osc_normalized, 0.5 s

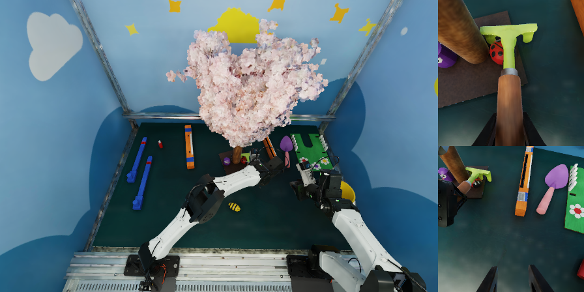R 294 -272 123, 72 25 -65, 33 -94 0, 33. L 396 -100 54, 66 8 -75, 10 -99 -2, 22. Camera -126 62 870, 64 0 -77, 1 -100 1

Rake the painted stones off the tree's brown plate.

[0.000, 0.000, 0.000, 0.000, 0.000, 0.000, 0.26, -0.261, -0.026, -0.002, 0.001, -0.005, 0.004, 1.00]
